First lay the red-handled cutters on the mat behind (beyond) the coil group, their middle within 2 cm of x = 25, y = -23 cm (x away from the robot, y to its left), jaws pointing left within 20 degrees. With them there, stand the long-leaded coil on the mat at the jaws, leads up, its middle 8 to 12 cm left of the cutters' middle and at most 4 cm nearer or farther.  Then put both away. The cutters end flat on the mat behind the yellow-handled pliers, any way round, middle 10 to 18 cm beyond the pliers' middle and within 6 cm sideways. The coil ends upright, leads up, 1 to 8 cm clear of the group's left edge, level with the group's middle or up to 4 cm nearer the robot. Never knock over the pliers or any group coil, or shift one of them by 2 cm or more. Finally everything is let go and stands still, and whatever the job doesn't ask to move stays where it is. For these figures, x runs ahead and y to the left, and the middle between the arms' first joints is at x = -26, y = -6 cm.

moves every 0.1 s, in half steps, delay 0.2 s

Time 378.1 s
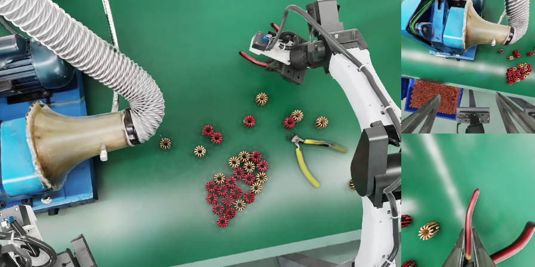C578 R543746343443580518531501595010 L438677246488589544595497533092

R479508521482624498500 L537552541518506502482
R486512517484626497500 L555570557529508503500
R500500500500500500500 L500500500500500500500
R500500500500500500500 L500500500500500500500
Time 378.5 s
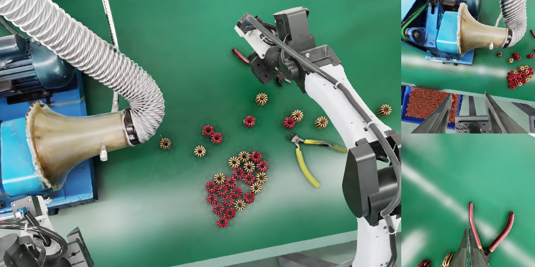C578 R533742344454580538570507571000 L440682251488586549596497529053

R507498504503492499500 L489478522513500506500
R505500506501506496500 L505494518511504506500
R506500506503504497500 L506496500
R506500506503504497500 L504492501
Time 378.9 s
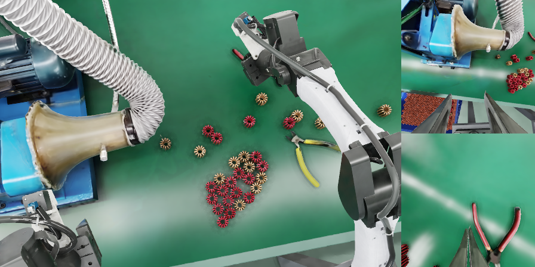C578 R530743343457581539578511562000 L442686254488584552596496528053

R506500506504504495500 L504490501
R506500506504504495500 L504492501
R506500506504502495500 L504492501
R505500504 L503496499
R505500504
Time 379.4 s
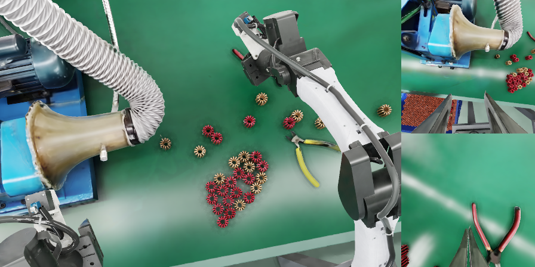C578 R530743343458581540578510562000 L443686254488584553596497527053

hold
hold
hold
hold
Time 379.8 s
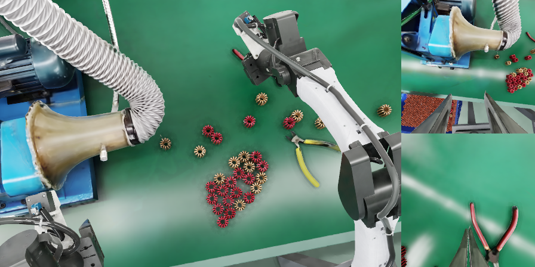C578 R531743343459582541579509561000 L443685254488584554596497526053

hold
R503500499499494497537
R509500499499488496537
R523502501500470487521
R534500505502454482500
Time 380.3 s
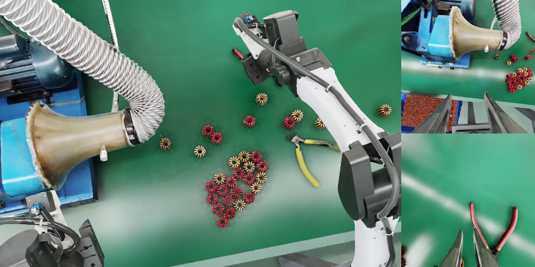C578 R531743343460582540578508562026 L443685254488584554596497526053

R539500515504442480500
R547516517504436482500
R538536512500446485500
R525546506497456491500
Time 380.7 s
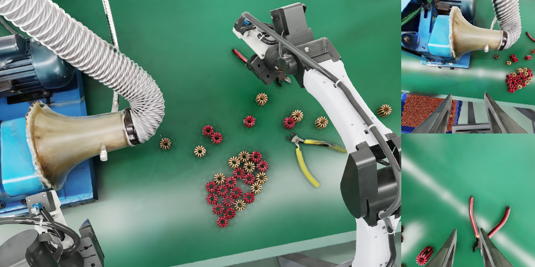C578 R536738342461586532565501576037 L443685254488584554596497526053

R511540504497470497500
R503532505496482501500
R503530505495490503500
R505532506492496504500
